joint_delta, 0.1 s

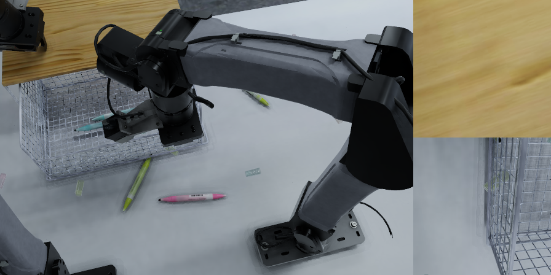R joints 49 88 74 -70 10 -44, 209 -31 155, 19 -3 -98, 98 5 19, 43. L joints -2 106 102 -64 6 14, 431 202 199, 36 -11 -93, -30 -96 0, 27. Camera -124 -4 703, 48 -11 -87, -23 -97 0

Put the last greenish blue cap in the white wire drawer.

R489402401476466498501 L502509491505501496501
